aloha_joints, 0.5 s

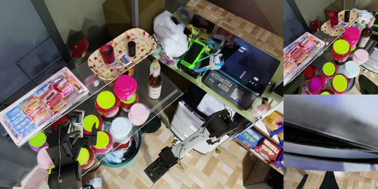R joints -102 138 46 31 -12 -38, -44 -570 -68, 11 -50 -86, -88 -45 15, 0. L joints -23 65 80 -46 18 18, 284 16 452, 63 -59 -49, -72 -68 -11, 92. Camera -69 16 1231, 35 -29 -89, -64 -77 0
[-0.399, 1.130, 1.392, -0.805, 0.309, 0.311, 1.00, -1.780, 2.413, 0.804, 0.536, -0.216, -0.672, 0.00]

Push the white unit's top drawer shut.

[-0.399, 1.130, 1.392, -0.805, 0.309, 0.311, 1.00, -1.731, 2.461, 0.873, 0.620, -0.234, -0.528, 0.00]
